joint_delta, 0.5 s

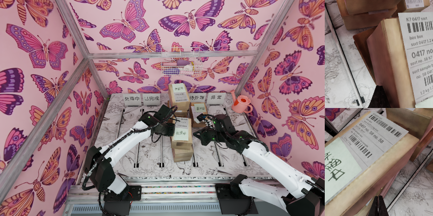R joints 32 62 53 -35 -16 2, 248 -98 213, 43 60 -68, 65 -72 -23, 0. L joints -42 89 79 -51 6 -28, 276 37 195, 28 -40 -87, -31 -90 32, 0. Camera -98 80 887, 62 0 -78, -1 -100 -1

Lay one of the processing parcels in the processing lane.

R510505476538512513500 L488541537456463420500
